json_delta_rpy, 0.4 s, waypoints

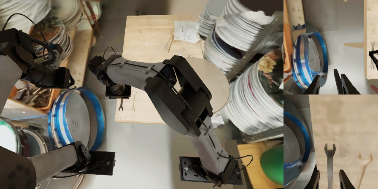R 284 128 19, 13 2 -99, 2 -100 -1, 35. L 269 315 151, 36 -5 -93, 1 -100 6, 37. Camera 5 -1 603, 44 6 -90, 6 -100 -3

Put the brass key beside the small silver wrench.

{"right": {"position": {"x": 22.4, "y": -9.4, "z": 76.7}, "rotation": {"roll": 1.1, "pitch": -4.2, "yaw": -1.3}}, "left": {"position": {"x": -0.2, "y": -0.1, "z": -0.2}, "grip": 0.42}}
